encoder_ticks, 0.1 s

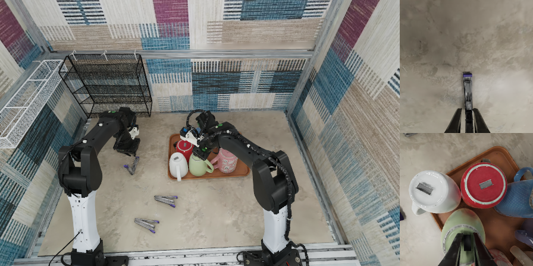R joints 28 111 91 -44 -13 -28, 396 -51 121, 26 40 -88, 86 -52 2, 16. L joints -7 127 110 -71 0 1, 436 245 68, 2 -1 -100, -16 -99 1, 16. Camera -123 -58 883, 64 -1 -77, -3 -100 -2
2364,3306,3080,1546,1903,1725,16,1963,3496,3300,1240,2051,2064,16

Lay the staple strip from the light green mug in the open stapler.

2363,3309,3078,1539,1902,1725,10,1963,3496,3300,1240,2051,2064,15
